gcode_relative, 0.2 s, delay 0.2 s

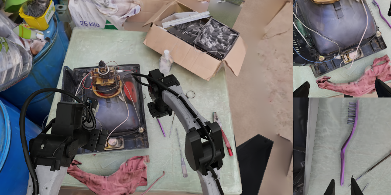R 407 -33 66, -2 2 -100, 42 -91 -3, 20. L 259 203 248, 46 -9 -88, -23 -97 -2, 91. Camera 33 20 931, 47 1 -88, 4 -100 1

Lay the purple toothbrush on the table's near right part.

T1 G91 G1 X-0.4 Y0.0 Z-0.2 A0.1 B0.1 C0.0 S21.3
